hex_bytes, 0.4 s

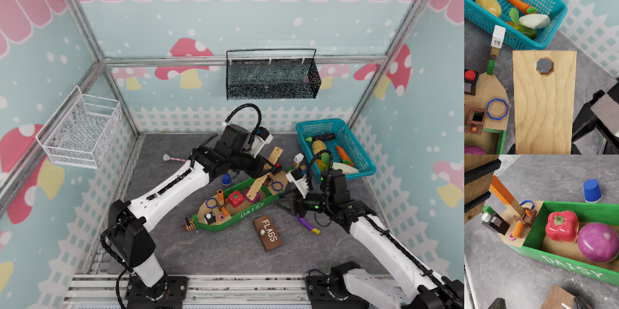R 162 685 354, -83 47 32, 52 42 74, 44. L 117 589 427, 81 54 25, 50 -39 -78, 30. Camera 886, 0 78 63, 100 0 0

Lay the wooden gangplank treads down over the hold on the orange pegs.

65C95C75C5DE6F38198587797FC9F19605D087EFFF
